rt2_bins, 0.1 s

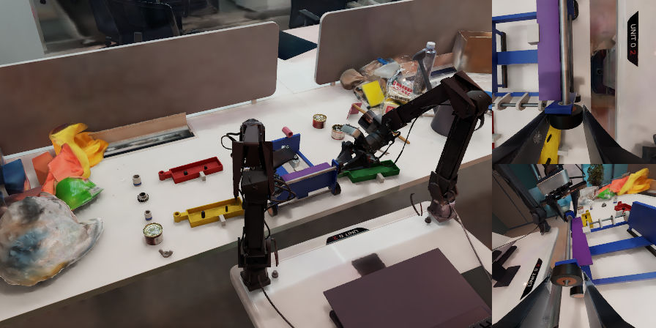R 215 -82 109, -11 94 -32, 96 2 -28, 43. L 206 154 109, 8 -42 -90, -100 -2 -8, 44. Camera -663 619 930, 73 -32 -60, -40 -92 0

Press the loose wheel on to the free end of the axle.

0 128 127 130 128 128 128 76 127 127 130 127 129 128 74
